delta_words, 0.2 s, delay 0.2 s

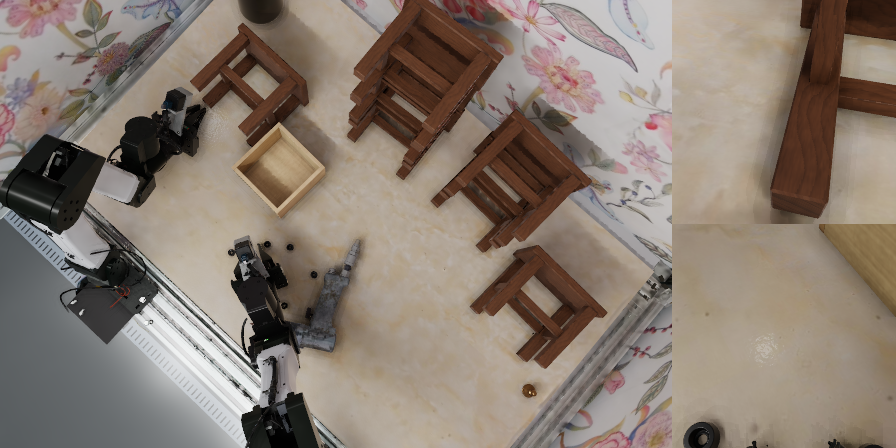R -173 1133 82, -28 57 77, 94 0 35, 33. L -296 1132 389, 47 45 76, 86 -4 -51, 14. Camera 1146, 0 99 13, 100 0 0

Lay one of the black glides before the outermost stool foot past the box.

R right 2 down 8 near 1 tipnear 1 close 1 L right 1 up 2 away 2 tipaway 1 close 6
